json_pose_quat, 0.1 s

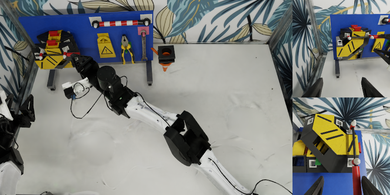R 488 264 214, 66 75 6, -9 1 100, 60. L 333 422 226, 99 -6 -10, -6 -100 0, 62. Camera -10 -2 861, 48 2 -88, 1 -100 -2
{"right": {"position": [0.488, 0.264, 0.214], "rotation": [0.282, 0.221, 0.650, 0.670], "gripper": 0.060}, "left": {"position": [0.333, 0.422, 0.226], "rotation": [0.021, 0.742, -0.021, 0.669], "gripper": 0.062}}

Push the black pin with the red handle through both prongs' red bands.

{"right": {"position": [0.484, 0.256, 0.241], "rotation": [0.287, 0.221, 0.638, 0.679]}, "left": {"position": [0.333, 0.421, 0.227]}}
